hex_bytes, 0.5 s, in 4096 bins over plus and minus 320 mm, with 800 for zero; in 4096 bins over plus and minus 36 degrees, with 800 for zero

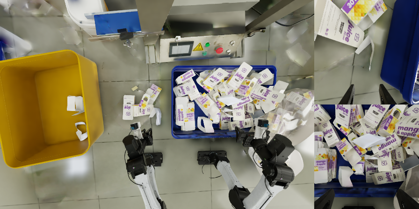R 485 749 -203, -1 89 45, 100 0 1, 95. L 2 909 -249, 33 82 46, 85 -47 23, 39. Camera 1063, 6 99 -11, 100 -6 0

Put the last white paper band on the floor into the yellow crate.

8008008008008008000007EA80C8707677BC7E698C
